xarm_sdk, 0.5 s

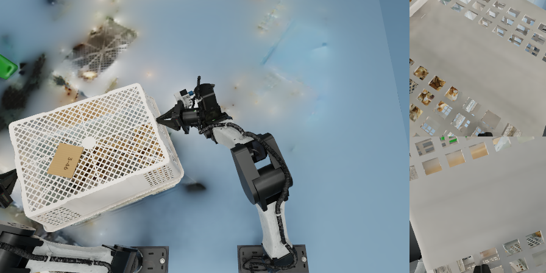R 425 139 285, 3 97 -25, -21 -24 -95, 0. L 246 544 314, 80 -31 -52, 56 7 82, 0. Camera 67 4 1059, 36 -1 -93, -1 -100 1
right.set_servo_cartesian([424.6, 139.1, 285.3, -104.9, 11.5, -4.7])
right.set_gripper_position(0)
left.set_servo_cartesian([246.2, 543.5, 314.0, 122.2, 13.4, 77.3])
left.set_gripper_position(0)

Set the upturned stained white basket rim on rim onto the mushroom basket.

right.set_servo_cartesian([395.9, 170.2, 291.1, -101.5, 9.3, 1.8])
left.set_servo_cartesian([259.7, 524.7, 319.6, 118.3, 22.3, 75.2])
